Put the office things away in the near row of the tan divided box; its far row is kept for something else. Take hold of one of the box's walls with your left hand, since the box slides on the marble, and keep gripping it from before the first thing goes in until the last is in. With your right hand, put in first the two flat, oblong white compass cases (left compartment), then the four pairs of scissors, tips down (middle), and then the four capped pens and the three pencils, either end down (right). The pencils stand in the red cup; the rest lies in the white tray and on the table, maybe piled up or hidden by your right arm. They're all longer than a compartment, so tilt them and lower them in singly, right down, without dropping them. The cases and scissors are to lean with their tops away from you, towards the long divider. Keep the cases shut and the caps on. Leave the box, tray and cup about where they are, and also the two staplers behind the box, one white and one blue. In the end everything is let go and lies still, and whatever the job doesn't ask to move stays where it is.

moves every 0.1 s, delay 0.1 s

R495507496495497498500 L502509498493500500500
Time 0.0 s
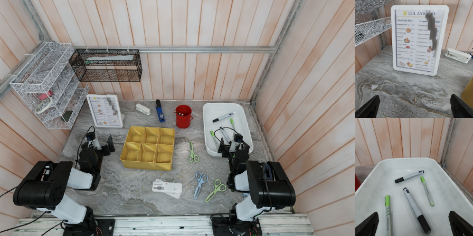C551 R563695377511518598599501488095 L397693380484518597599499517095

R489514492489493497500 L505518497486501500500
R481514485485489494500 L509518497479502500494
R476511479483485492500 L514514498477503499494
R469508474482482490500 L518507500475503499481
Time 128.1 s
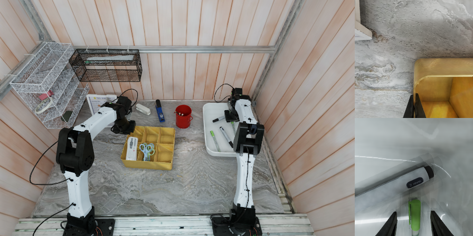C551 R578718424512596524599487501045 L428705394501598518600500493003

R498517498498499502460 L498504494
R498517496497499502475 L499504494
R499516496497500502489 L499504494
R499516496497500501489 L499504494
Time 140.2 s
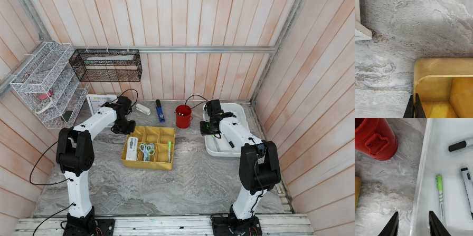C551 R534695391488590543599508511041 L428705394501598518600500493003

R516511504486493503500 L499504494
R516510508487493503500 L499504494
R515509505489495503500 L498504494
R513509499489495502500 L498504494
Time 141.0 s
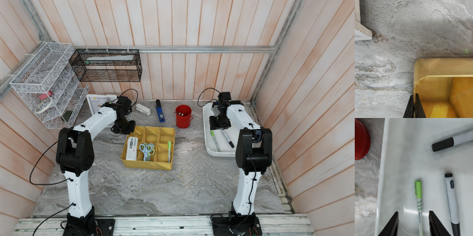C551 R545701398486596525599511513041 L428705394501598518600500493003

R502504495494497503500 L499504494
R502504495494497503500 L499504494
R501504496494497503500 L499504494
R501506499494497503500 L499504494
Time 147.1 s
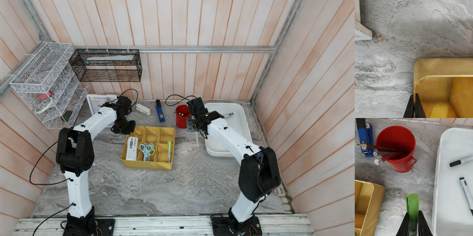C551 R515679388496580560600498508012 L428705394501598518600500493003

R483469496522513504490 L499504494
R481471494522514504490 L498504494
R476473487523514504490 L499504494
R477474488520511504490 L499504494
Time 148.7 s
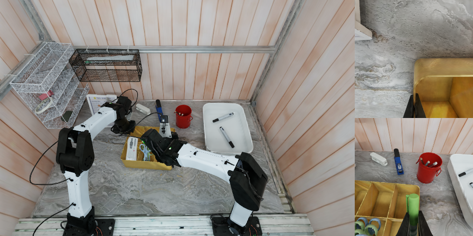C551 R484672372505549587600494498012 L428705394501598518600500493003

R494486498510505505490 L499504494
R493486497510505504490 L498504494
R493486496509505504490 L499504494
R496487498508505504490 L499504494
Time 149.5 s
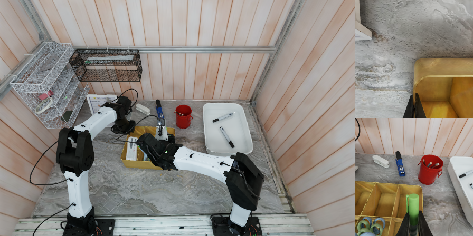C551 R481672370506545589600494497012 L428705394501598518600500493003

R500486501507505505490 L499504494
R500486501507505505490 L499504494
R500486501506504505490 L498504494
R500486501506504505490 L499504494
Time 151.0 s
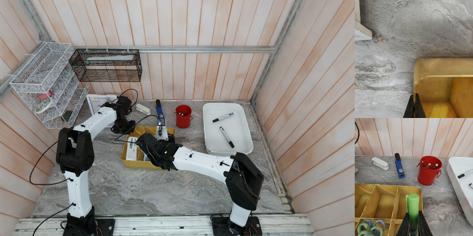C551 R481671370507543590600495495012 L428705394501598518600500493003

R500489500505503504490 L498504494
R500490500505503503490 L499504494
R500490500505503503490 L499504494
R500490500504502503490 L499504494
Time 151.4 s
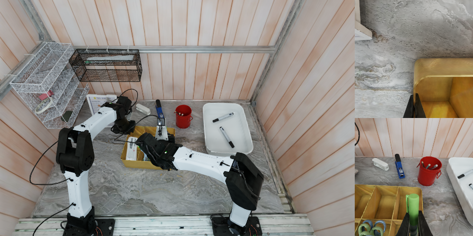C551 R481671370507543590600495494012 L428705394501598518600500493003

R500490500504502503490 L499504494
R500491500504502503490 L499504494
R498499500505503505490 L499504494
R497506499506503507490 L499504494
R498520497506503507490 L498504494
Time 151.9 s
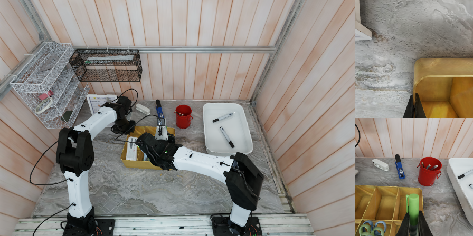C551 R481670371507542591600497494012 L428705394501598518600500493003

R501533495505503504490 L499504494
R502539494505504503490 L499504494
R501537495506504504490 L499504494
R501535494506504505490 L498504494
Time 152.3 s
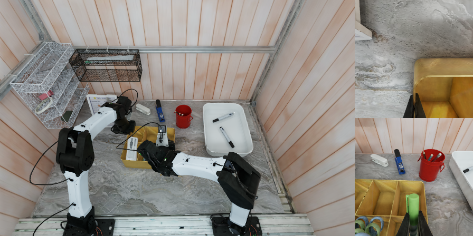C551 R481682369507541591600497494012 L428705394501598518600500493003

R502533494506504505490 L499504494
R503528495505503504490 L499504494
R504523495504503502490 L499504494
R504511496504503503490 L499504494
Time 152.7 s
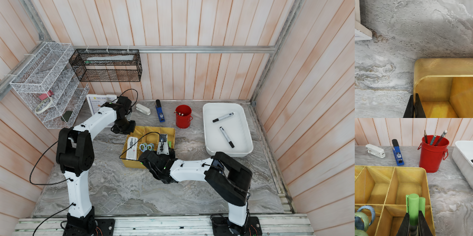C551 R481694367507541591600497493012 L428705394501598518600500493003

R503503497504503503490 L498504494
R503498498504503503514 L499504494
R504498498504503502513 L499504494
R504499498504503501511 L499504494
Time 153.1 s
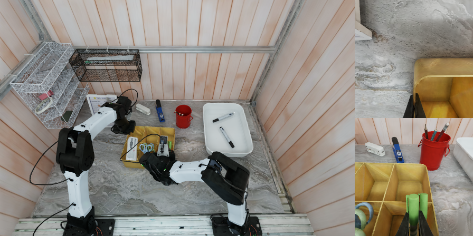C551 R481696367507540591600499493018 L428705394501598518600500493003

R504499498503503501500 L499504494
R505500497503502501500 L498504494
R505500497503502500500 L499504494
R508497488500503498500 L499504494
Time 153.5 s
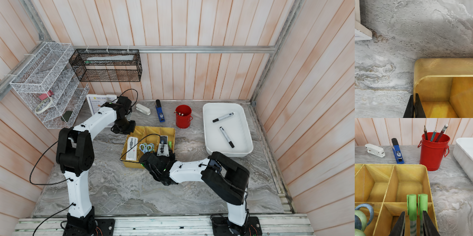C551 R481696367507540591600499492024 L428705394501598518600500493003

R511494478497503495500 L499504494
R518486487495505500500 L498504494
R522474502495507508500 L499504494
R532470517495510513507 L499504494
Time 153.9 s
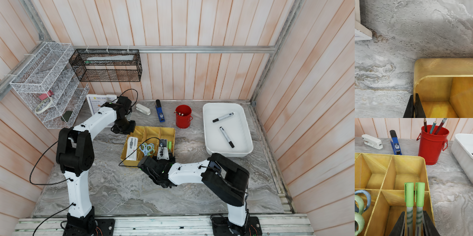C551 R482698363510544589600495492024 L428705394501598518600500493003

R537474525495510514507 L499504494
R540484525494509512500 L498504494
R538491523493508511500 L498504494
R536494522493507511500 L499504494
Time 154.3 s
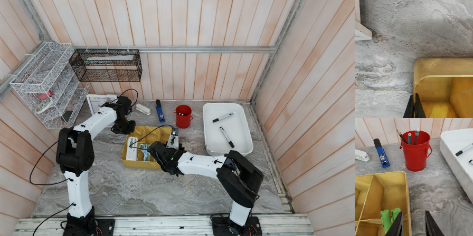C551 R494691372515550585598505480030 L428705394501598518600500493003

R536494521493506511500 L499504494
R523493513496504509500 L499504494
R522492514497504510506 L499504494
R524493516497504510506 L499504494
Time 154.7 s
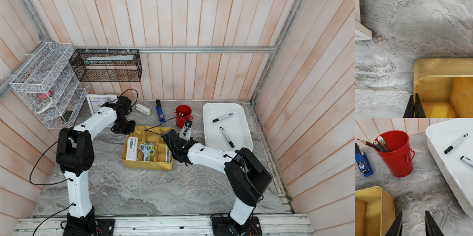C551 R505692379518558580595510471032 L428705394501598518600500493003

R531492522496506512500 L499504494
R525489518498505510500 L498504494
R523488518499505510500 L498504494
R522490518499505510500 L498504494
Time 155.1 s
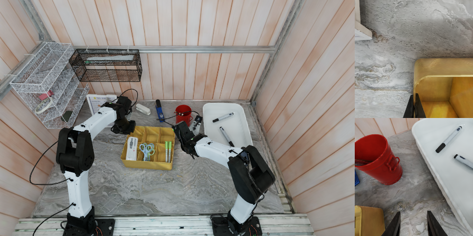C551 R515694385520564574591515463036 L428705394501598518600500493003

R528491522498507511500 L499504494
R523492518499506509500 L499504494
R523497518498506509500 L499504494
R523504518496506509500 L499504494
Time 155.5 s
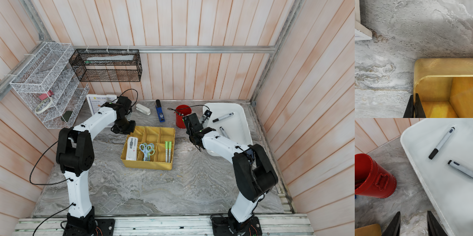C551 R524691392519567572587522456036 L428705394501598518600500493003

R528507522494507510500 L499504494
R523506517496506508500 L499504494
R523506517495506508500 L499504494
R523508518495507508500 L498504494
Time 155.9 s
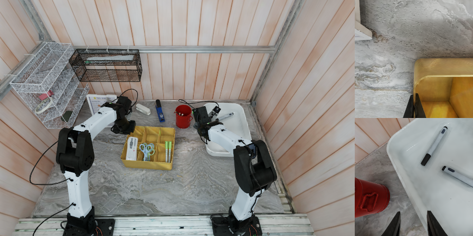C551 R533693398520571567581527448036 L428705394501598518600500493003

R526508524495508510500 L498504494
R522507517496507508500 L499504494
R524509515495507508500 L499504494
R524510516494508509500 L499504494
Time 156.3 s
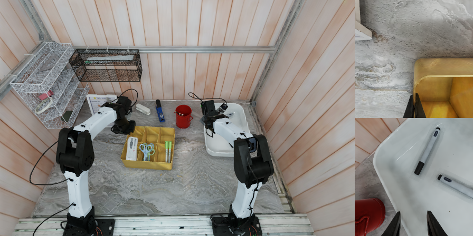C551 R542695405520576562574530440036 L428705394501598518600500493003

R527511522494509510500 L499504494
R520509515495507508500 L499504494
R524511513494508508500 L498504494
R524512514493508508500 L498504494
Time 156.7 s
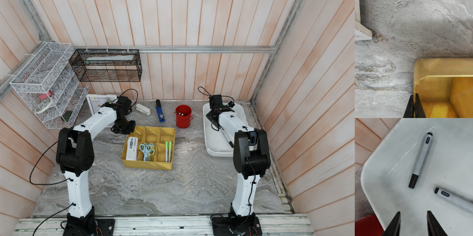C551 R550698412519580557566532432036 L428705394501598518600500493003

R526512521492509510500 L499504494
R529513523492510510500 L499504494
R533513521492511510500 L499504494
R530512519492511509500 L499504494
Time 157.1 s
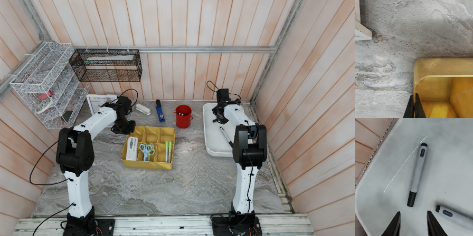C551 R559700421517584551557534425036 L428705394501598518600500493003

R518511510493507507500 L499504494
R514510508494506507500 L498504494
R512509505494505506500 L498504494
R512507510496505506500 L499504494
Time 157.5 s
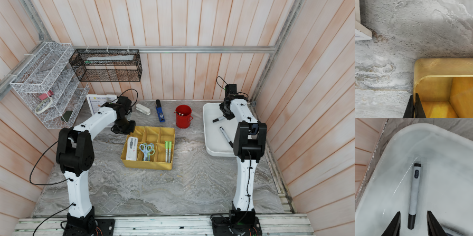C551 R568702428515587546548534419036 L428705394501598518600500493003

R512507508496505505500 L499504494
R512508504495504504500 L499504494
R511508502496504503500 L499504494
R508508500496503503500 L499504494
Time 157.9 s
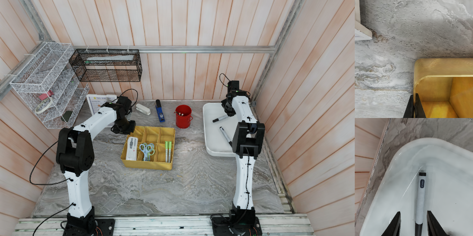C551 R571702433514588545544536417036 L428705394501598518600500493003

R506508500496503503500 L499504494
R506506502497503503500 L498504494
R506506502497502503500 L499504494
R506507500497502503500 L499504494
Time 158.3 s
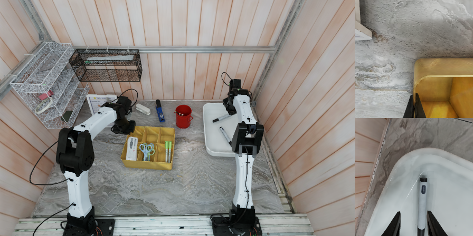C551 R573702435513589544541536416036 L428705394501598518600500493003

R504508497497502502500 L499504494
R502508496497502501500 L498504494
R501508496497501501500 L498504494
R502507496 L499504494
